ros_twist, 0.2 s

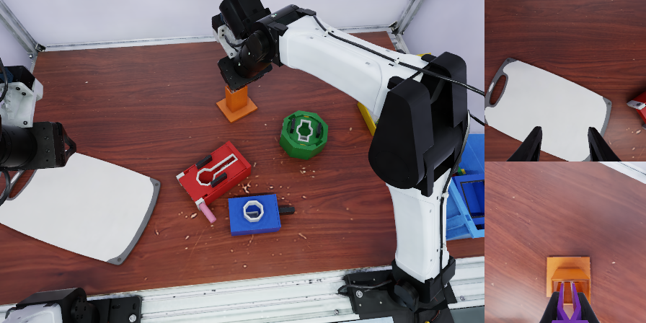R 480 -19 118, 46 24 -85, 47 -88 0, 15. L 273 307 197, 47 -1 -88, 0 -100 1, 47. Camera 10 11 617, 44 -5 -90, -9 -100 0

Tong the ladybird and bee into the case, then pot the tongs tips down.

right_twist: {linear: {x: 0.000, y: 0.000, z: 0.000}, angular: {x: 0.00, y: 0.00, z: 0.00}}
right_gripper: {position: 0.000}
left_twist: {linear: {x: 0.000, y: 0.000, z: 0.000}, angular: {x: 0.00, y: 0.00, z: 0.00}}
left_gripper: {position: 0.048}
